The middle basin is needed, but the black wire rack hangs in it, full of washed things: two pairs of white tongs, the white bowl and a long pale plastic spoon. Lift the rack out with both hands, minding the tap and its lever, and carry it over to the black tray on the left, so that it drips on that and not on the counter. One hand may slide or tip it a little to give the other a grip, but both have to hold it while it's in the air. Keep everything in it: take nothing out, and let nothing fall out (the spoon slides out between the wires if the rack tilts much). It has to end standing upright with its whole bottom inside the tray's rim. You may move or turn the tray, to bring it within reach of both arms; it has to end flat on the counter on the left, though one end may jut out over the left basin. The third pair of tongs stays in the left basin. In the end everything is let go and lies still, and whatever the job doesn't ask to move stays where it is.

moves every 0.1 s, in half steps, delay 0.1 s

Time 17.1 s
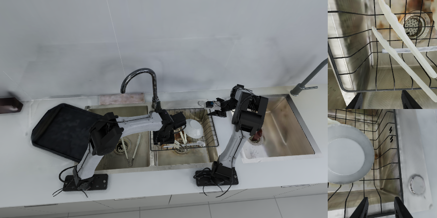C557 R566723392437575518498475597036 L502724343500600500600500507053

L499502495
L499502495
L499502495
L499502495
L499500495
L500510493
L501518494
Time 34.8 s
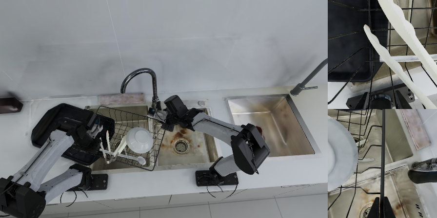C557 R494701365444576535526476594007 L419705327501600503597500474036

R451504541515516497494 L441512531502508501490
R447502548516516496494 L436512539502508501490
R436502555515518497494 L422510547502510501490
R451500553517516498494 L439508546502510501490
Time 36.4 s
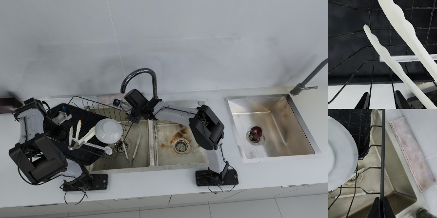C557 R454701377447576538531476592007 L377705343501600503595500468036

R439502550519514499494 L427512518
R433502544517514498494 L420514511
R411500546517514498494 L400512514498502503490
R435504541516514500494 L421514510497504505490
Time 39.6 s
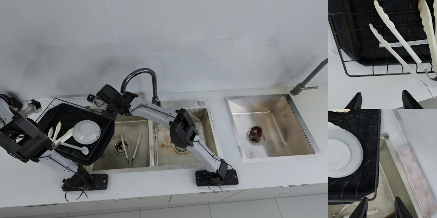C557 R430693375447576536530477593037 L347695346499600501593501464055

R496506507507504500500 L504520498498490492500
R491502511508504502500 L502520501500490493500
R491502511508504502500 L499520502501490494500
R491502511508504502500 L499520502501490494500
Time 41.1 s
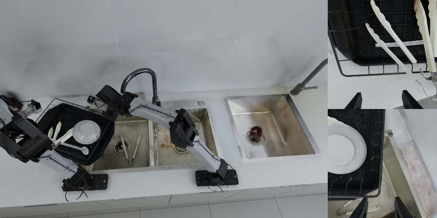C557 R431693374447578534529478593037 L348695346501600501594499466055

R492500514508504502500 L500518500
R492500514508504502500 L500518500
R492500514508504502500 L500518500
R492500514508504502500 L500514500
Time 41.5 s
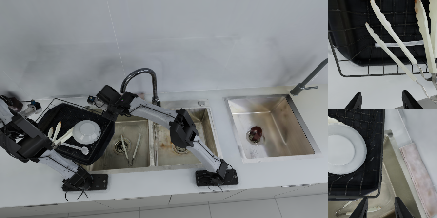C557 R430693374447578534529478593037 L348696345502600501594498467055

R492500514508504502500 L499508502
R492500514508504502500
R494502510506504501500
R496506507
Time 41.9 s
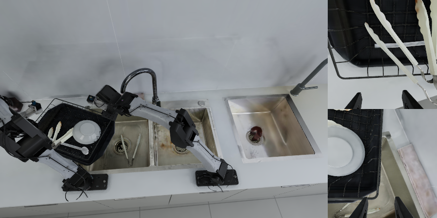C557 R430693375447576536530477593037 L348697346503600500595498468055

R497508505
R498508503
R498508503
R498510503
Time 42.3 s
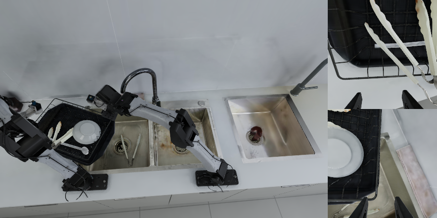C557 R430692375447576537530476592037 L348697346503600500595497468055

R498508503
R498510503
R498508503
R498510503
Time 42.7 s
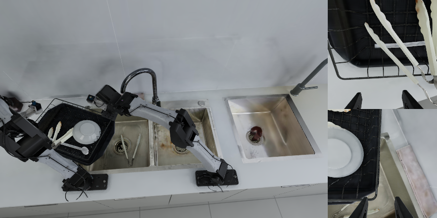C557 R430692375447576537530476592037 L348697346503600500595497468055

R498508503
R498508503
R499508502
R498508503
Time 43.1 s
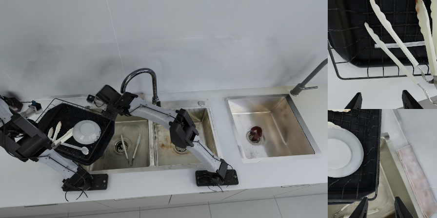C557 R430692375447576537530476592037 L348697346503600500595497468055

R498510503
R498510503
R498510503
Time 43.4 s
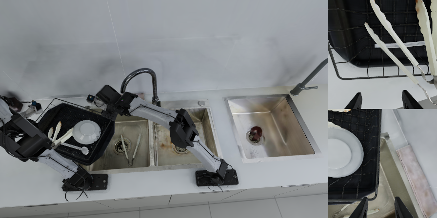C557 R430692375447576537530476592037 L348697346503600500595497468055

done
